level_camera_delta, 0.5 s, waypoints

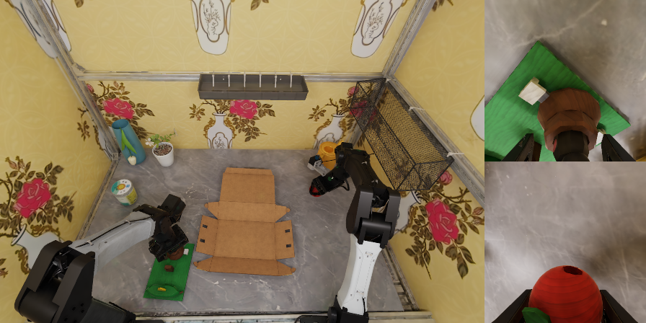R 321 783 540, -31 94 14, 83 20 52, 57. L -226 805 297, 3 100 1, 78 -3 62, 57. Camera 845, 1 75 66, 100 -1 0

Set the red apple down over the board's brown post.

R500500500500500500483 L500449508501508500501
